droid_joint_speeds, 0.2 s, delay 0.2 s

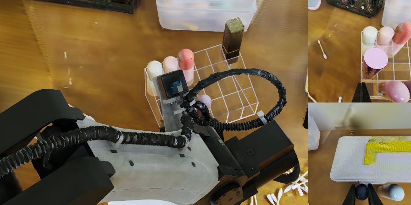R joints 5 108 51 23 2 2, 485 -189 67, 83 4 -56, 5 -100 -1, 19. L joints -46 120 72 -31 -56 -76, 373 37 45, 68 49 -54, 58 -82 -1, 1. Camera -14 -44 765, 50 13 -86, 25 -97 0

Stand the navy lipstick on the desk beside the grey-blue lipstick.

[0.01, 0.01, 0.02, -0.02, 0.04, 0.00, 0.92, 0.00, 0.00, 0.00, 0.00, 0.00, 0.00, 1.00]
